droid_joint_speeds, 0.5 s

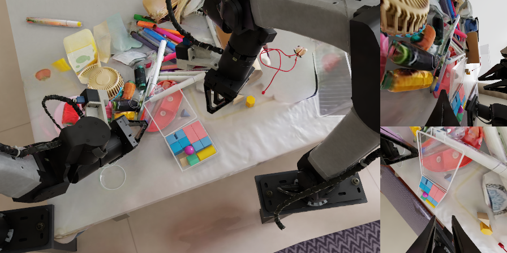R joints 25 93 59 -64 -26 -26, 183 -142 80, -30 34 -89, 69 -56 -45, 29. L joints -66 94 15 46 -14 -75, 177 12 33, 55 -65 -53, 1 -63 78, 0. Camera -107 -52 700, 37 -5 -93, -14 -99 0

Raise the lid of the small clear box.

[0.00, 0.00, 0.00, 0.00, 0.00, 0.00, 0.69, 0.00, -0.01, 0.01, -0.03, 0.01, 0.01, 1.00]
